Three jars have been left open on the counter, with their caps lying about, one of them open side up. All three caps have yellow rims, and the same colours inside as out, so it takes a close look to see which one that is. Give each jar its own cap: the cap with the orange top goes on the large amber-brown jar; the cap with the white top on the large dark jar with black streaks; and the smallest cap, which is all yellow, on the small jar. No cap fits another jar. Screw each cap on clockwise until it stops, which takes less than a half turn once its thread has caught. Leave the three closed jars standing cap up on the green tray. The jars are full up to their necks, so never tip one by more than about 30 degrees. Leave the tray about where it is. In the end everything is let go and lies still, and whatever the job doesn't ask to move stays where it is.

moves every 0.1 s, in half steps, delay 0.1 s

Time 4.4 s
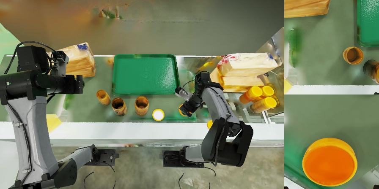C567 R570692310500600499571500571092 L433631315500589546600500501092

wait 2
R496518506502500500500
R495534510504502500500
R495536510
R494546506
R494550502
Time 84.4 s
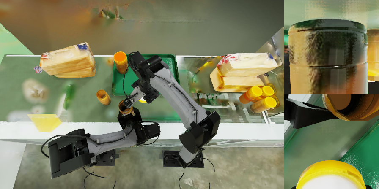C567 R507660314495600503433495574069 L485680303467546582407501462061

R438498471498476496490 L509512485504492504490
R425510456496472492490 L504506494504494504490
R435526452495472490490 L502502498504498504490
R447534453495476488490 L502502500
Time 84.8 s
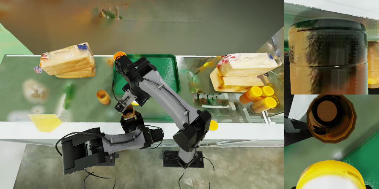C567 R496659309496600502424495565069 L487685300465548580408500460061

R474526469496486492490 L502504500
R489520485498492494490 L502506498
R500514496 L502504498
R504512500 L502504498
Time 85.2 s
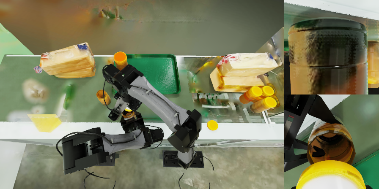C567 R490662304498600500418499558069 L487685300464547581408500460061

R504512500 L502504498
R504512500 L502504498
R504512498 L502504498
R504512498 L502504498
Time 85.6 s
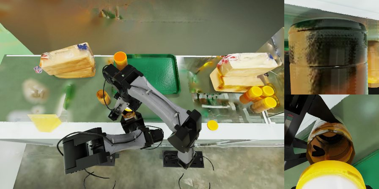C567 R490662304499600501418499558069 L487685300464547581408500460061

R504512498 L500504498
R502510500 L500504498
R502510500 L500504498
R502510500 L500504498
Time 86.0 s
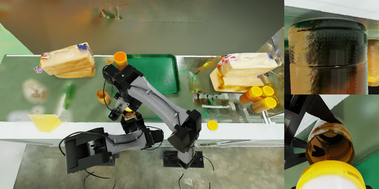C567 R490662304499600500418499558069 L487685300464545582408499460061

R502510500 L500504498
R502508500 L500504498
R502510500
R502510500
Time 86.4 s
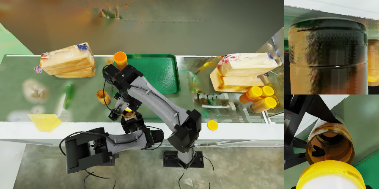C567 R490662304499600500418499558069 L487685300464545582408499460061

R502510500
R502510500
R502510500
R502510500
R502510500
R502510500
R502508500
R500504502
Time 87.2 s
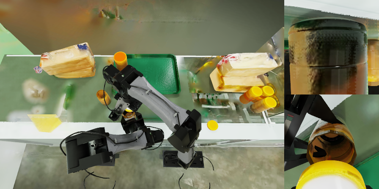C567 R490663304500600500418500558069 L487685300464544582408499460061

R498502502
R496502502
R496502502
R488502495504502506490
R477502485509504510490
R475506481509504510490
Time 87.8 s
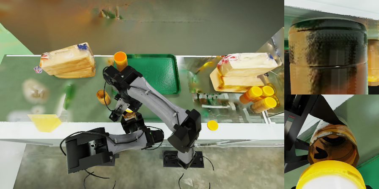C567 R490665303501600499418502557069 L487685300464544582408499460061

R475500483511504511490
R482492497513506513490
R490490503511508513490
R496492506509510510490
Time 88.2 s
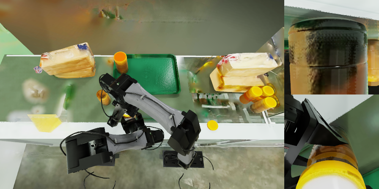C567 R487669299501600499416501555069 L487685300464544582408499460061

R500494506506510508490
R498488506509508510490
R500494506506508508490
R500500506506508506490
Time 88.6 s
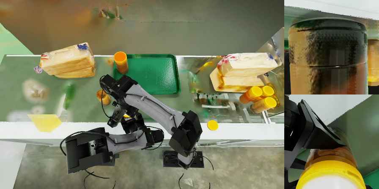C567 R487671299499600501417499555069 L487685300464544582408499460061

R500502504504508506490
R502504504504508504490
R502508504502508502490
R502508504502508502490
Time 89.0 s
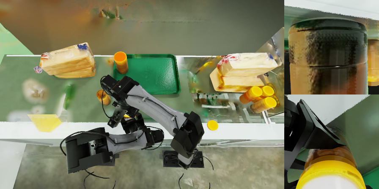C567 R487671299498600502417497555069 L487685300464544582408499460061

R502508504502508502490
R502508504502508502490
R502508504502508502490
R502508504500508500490
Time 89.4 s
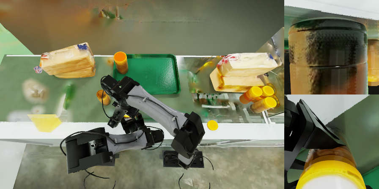C567 R487670299497600502417497555069 L487685300464544582408499460061

R502508504500508500490
R502508504500508500490
R502508504500508500490
R502516504498526498490
R502522504496546496490
R502522502496572498490
R502522502496592498490
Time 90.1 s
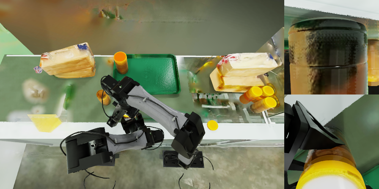C567 R487670299497600502422496562069 L487685300464544582408499460061

R504522502496604498490
R504522502496610498490
R504522502496612498490
R502518502496612498490
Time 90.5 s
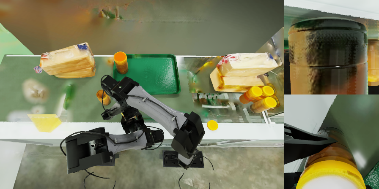C567 R487671299498600502450497587069 L487685300464545582408499460061

R502512500498614498490
R502512500498614498490
R502512500498614498490
R502512500498614498490
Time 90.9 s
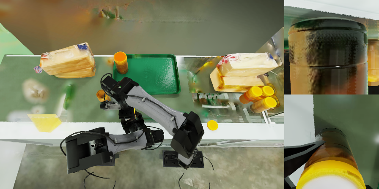C567 R487672299499600502503498600069 L487685300464545582408499460061

R502512500498616498490
R502512500498616498490
R502512500498614498490
R502512500498614498490
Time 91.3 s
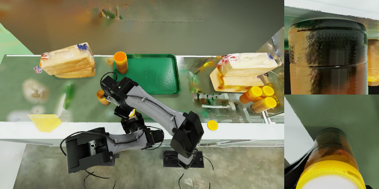C567 R487672299499600502551499586069 L487685300464545582408499460061

R502512500498614498490
R502512500496614498490
R500512500496614498490
R500512498496616498490
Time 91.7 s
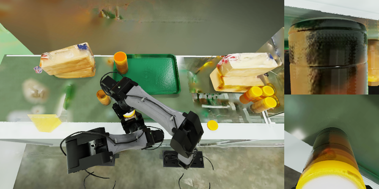C567 R487672299499600502585500552069 L487685300464545582408499460061

R500512498496618498490
R500512500496622498490
R500512500496628500490
R500500500500500500490
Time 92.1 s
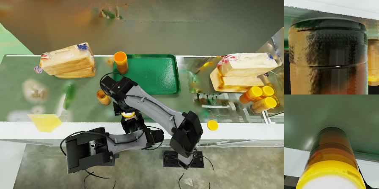C567 R488672299501600502598499518069 L487685300464545582408498461061

R500500500500500500490
L496500504
L496500504
R498502500498514500490 L496500504
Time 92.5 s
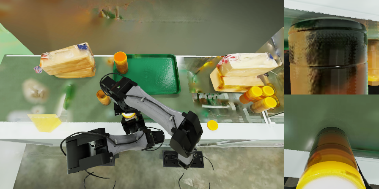C567 R488672299501600501599498513069 L488685299465545582408499461061

R498506500496530502490 L496500504
R498506500498544502490 L496500504
R498506500498558502490 L496500504
R498506500496572502490 L496500502
R500500500500500500490 L496500502
R500500500500500500490 L496500502
L496500502
L496500502
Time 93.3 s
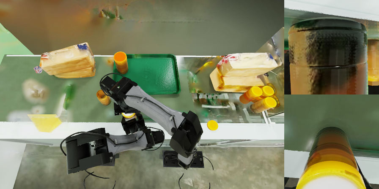C567 R488672299501600501599498512069 L488685299465545582408499461061

R502500502500502500514 L496500502
R504500502500500500509 L496500502
R504500502500500500508 L496500502
R504500502 L496500502
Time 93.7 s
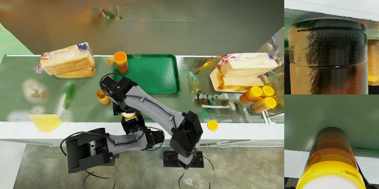C567 R488672299502600501599498512078 L488685299465545582408499461061

R512484495496500496500 L496500502
R519470489492500492500 L496500502
R527434488494496502500 L496500502
R532404492499494514500
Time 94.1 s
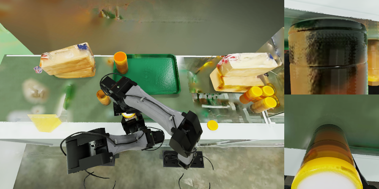C567 R489671298503600500599497513078 L488685299465545582408499461061

R564412490495496514500 L496500502
R596418491495500514500 L496500502
R624434493493504514500 L496500502
R640458488491504511500
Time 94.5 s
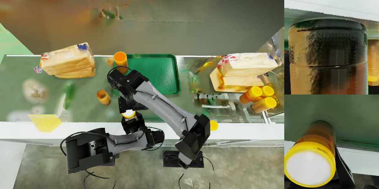C567 R495663299500600499599500515078 L488685299465545582408499461061

R642484494491504511500 L496500502
R636500500495504512500
R633514507501504512500 L499466510510500501490
R625520517509502514500 L501432520520504503490
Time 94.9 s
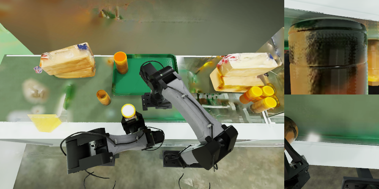C567 R523662299499600492600501506078 L488685299465545582408499461061

R627526519513502511500 L503412520520502503490
R633530519516502507500 L503394520520504505490
R643534510516504501500 L515370545524498505490
R651538506518504493500 L522350571528492506490
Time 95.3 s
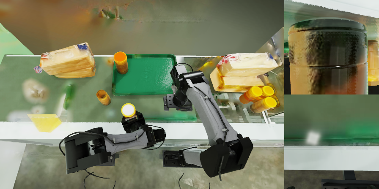C567 R547670299497599489600503498078 L488683299463549579409498458061

R652540501518504491505 L532346612531484508490
R652540499517504489505 L536356638531480514490
R652546495516504491500 L533384658529480522490
R652552491514504491500 L527400667528482526490
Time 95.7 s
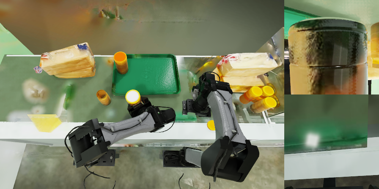C567 R568678297497599489599502489082 L495670312457552574416506447061

R649556484514504491500 L522406669528488526490
R649558480514504491500 L520406671528490526490
R635550476515506489500 L514410672530492526490
R623542475515506489500 L508418672530492526490
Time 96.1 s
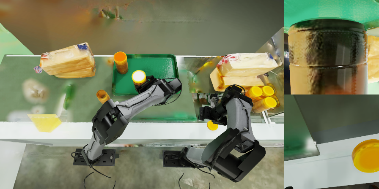C567 R593688290496600492598502478082 L502668342447552567424506436061

R587526485513502489500 L495450655526494527490
R562516495511500489500 L482476639522492527490
R530498506510500491500 L478498599516494527490
R513488513510502495500 L484508569515496523490
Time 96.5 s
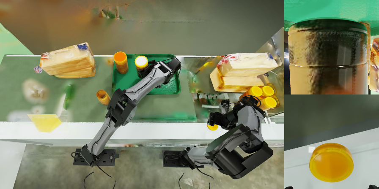C567 R605693286498600496597501474082 L504674366444552564427505432061

R507486512508502498500 L488504531513500521490
R509486512508504498500 L497492518517502515490
R509486510508504498500 L501486516521502513490
R509486510508504498500 L503502512517500509490
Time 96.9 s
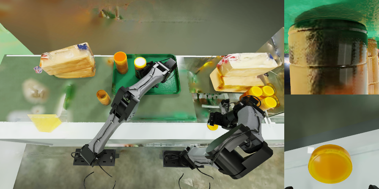C567 R605693286498600496597500474082 L502684370440551562427496432061

R509486510508504498500 L503506510512500505490
R509486510508502498500 L502510508508500504490
R509486512508502498500 L502508508508500504490
R509486512508502498500 L500508508506500504490
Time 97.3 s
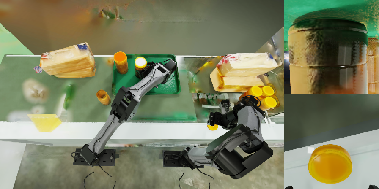C567 R605693286498600496597500474082 L502684370440548563426497432061

R509486512508502498500 L502508506506500504490
R509486510508502498500 L502508506506500504490
R509486510508502498500 L502508506506500504490
R507488510508502498500 L502508506506500504490
R507488510508502498500 L502508506506500504490
R507488512508502498500 L502508506506500504490
R507488510508502498500 L502508506
R507488510508502498500 L502508504
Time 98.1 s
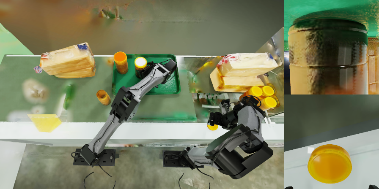C567 R606693286499600496597500474082 L502684371440548564427498432061

R507488510508502498500 L500506504
R507488512508502498500 L502508504
R507488512508502498500 L502508504
R507488510506502496500 L502506502
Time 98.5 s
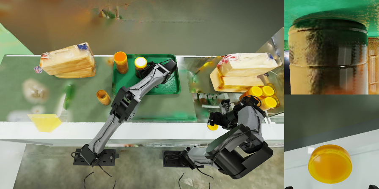C567 R605693286498600496597501474082 L502684371439547564427498432061

R507488510506502496500 L502506502
R507488510506502496500 L500508502
R507488510506502496500 L502506502
R507488510506502496500 L502506502
R507488510506502496500 L502506502
R506488508506502496500 L502506502
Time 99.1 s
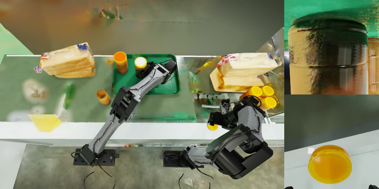C567 R606693286498600497597501474082 L502684371439547564427498432061

R504490508506502498500 L500506502
R504494506 L502506502
R502498504 L502506502
L502506502
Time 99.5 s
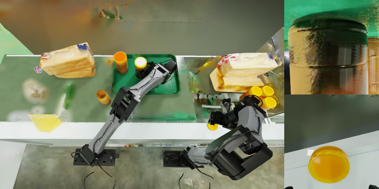C567 R606692287500600498597500474082 L502684371439547564427498432061

L500506502
L498504504500500500532
L494500508500498500532
L494500508500498500528
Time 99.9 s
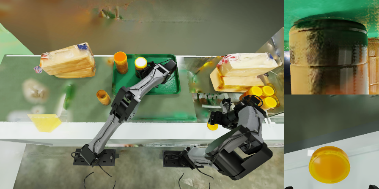C567 R606692287499600499597500474082 L502684371440547564427499432064

L490490507
L494450492504500506500
L499420478504502508500
L508404461505506510500
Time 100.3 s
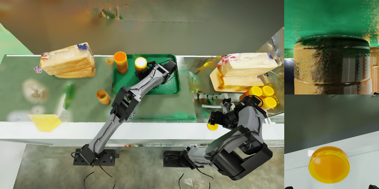C567 R606692287499600499596500474082 L503688371441550563426499432091

L513386449503508510500
L527360438510508499500
L532342436517508489500
L514346421519504481500
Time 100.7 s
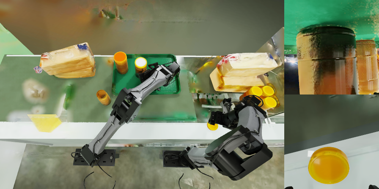C567 R606692287500600500596500474082 L506684366442551564424495435091

L493358408515500477500
L456392402513492477494
L437418405515488477494
L406456403513482483493
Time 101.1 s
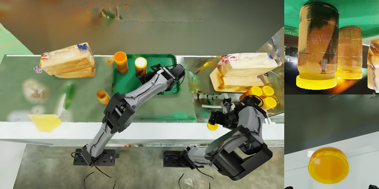C567 R606692287500600500596500474082 L506669351449556566423504437088

L397476408515480485500
L393490410515480487494
L391498412515480489495
L391504412516480491500
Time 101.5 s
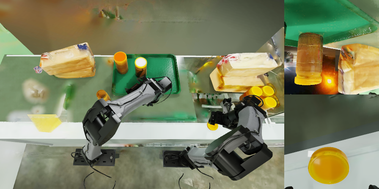C567 R606692287500600500596500473082 L488673334444559558429502430080

L391510412516482495500
L399512418514486499500
L408514423512488501500
L437500449512492499500
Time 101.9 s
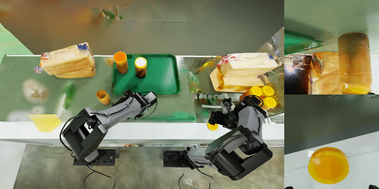C567 R606692287500600500596500473082 L470682317439559552435498424079

L460490470514496499500
L482476497514500503500
L488470507515504509500
L493466510513504509500
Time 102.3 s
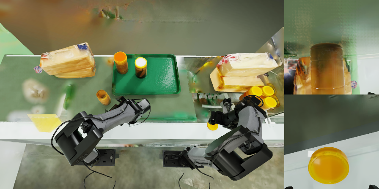C567 R606692287500600500596500473082 L463686311436559549437497422079

L493464510513504509500
L493464510513504509500
L493464510513504509500
L493464510513504509500
L493464510513504509500
L493464510513504509500
L492466508512504507500
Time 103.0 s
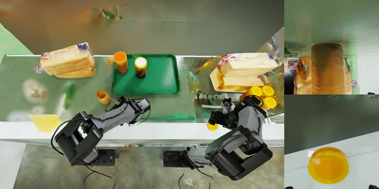C567 R606692287500600500596500473082 L463686311436559550437497422079

L492470506510504505500
L494476504506502504500
L494484500504502504500
L496486500502502506500
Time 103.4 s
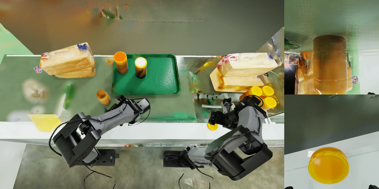C567 R606692287500600500596500473082 L463683312436556553436500423079

L496486500
L496488500
L496488500
L496488498
